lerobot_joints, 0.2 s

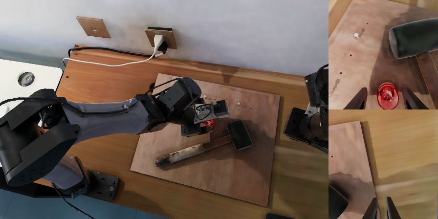R joints 17 79 56 -58 6 28, 247 -244 95, 17 -4 -98, -18 -98 1, 15. L joints -46 101 48 2 19 22, 249 -19 31, 18 -65 -74, -96 -26 0, 54. Camera 50 -1 709, 29 17 -94, 22 -97 -11
{"right_j1.pos": 17.3, "right_j2.pos": 78.7, "right_j3.pos": 55.9, "right_j4.pos": -57.8, "right_j5.pos": 5.5, "right_j6.pos": 27.7, "right_grip.pos": 16, "left_j1.pos": -45.5, "left_j2.pos": 100.7, "left_j3.pos": 47.7, "left_j4.pos": 2.2, "left_j5.pos": 19.4, "left_j6.pos": 21.8, "left_grip.pos": 58}

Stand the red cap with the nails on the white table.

{"right_j1.pos": 17.3, "right_j2.pos": 78.7, "right_j3.pos": 55.9, "right_j4.pos": -57.8, "right_j5.pos": 5.5, "right_j6.pos": 27.7, "right_grip.pos": 15, "left_j1.pos": -45.5, "left_j2.pos": 100.8, "left_j3.pos": 47.9, "left_j4.pos": 0.7, "left_j5.pos": 19.1, "left_j6.pos": 22.1, "left_grip.pos": 59}
